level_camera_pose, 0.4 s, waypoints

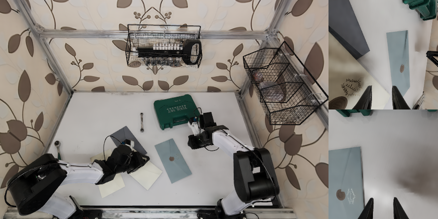R 142 827 451, -32 90 30, 92 22 33, 27. L -90 843 369, 64 63 44, 65 -75 14, 28. Camera 887, 0 78 63, 100 0 0
R536707363468590530592522533027 L478711342564563544565425514028

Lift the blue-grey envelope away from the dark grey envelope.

R528708357463593502587533537027 L491711339576552539548414520027
